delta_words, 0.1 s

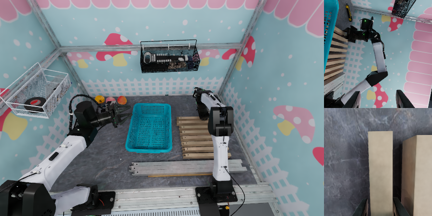R 317 770 570, 35 94 0, 3 -1 -100, 31. L -158 493 407, 88 8 46, -1 -98 20, 44. Camera 795, 0 76 66, 100 -1 0

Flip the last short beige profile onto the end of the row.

R up 39 near 1 tipaway 3 open 1 L right 0 tipaway 0 open 1
